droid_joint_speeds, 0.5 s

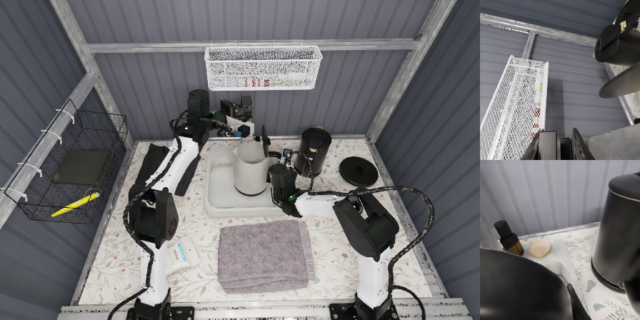R joints 35 115 64 29 40 19, 492 -101 125, 95 -13 -28, -16 -98 -8, 15. L joints -16 121 116 -6 47 86, 534 26 348, 45 -89 -12, -22 2 -97, 29. Camera -124 64 888, 64 -1 -77, -2 -100 -1

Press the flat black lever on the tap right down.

[0.00, 0.00, 0.00, 0.00, 0.00, 0.00, 1.00, 0.00, 0.00, -0.04, -0.01, 0.03, 0.10, 0.70]
